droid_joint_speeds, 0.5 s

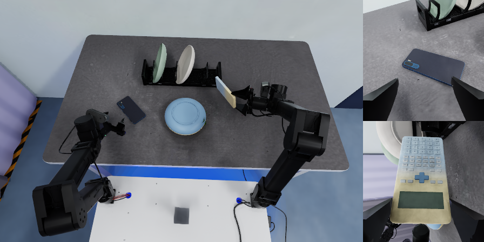R joints -10 109 63 -9 -72 35, 412 -217 120, 35 90 -27, -9 -25 -96, 80. L joints 13 63 20 10 24 23, 318 308 94, 83 -23 -50, -32 -94 -11, 75. Camera -99 11 882, 46 0 -89, 3 -100 1

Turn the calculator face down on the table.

[0.00, 0.00, -0.02, 0.04, 0.00, 2.07, 0.20, 0.00, 0.00, 0.00, 0.00, 0.00, 0.00, 0.20]
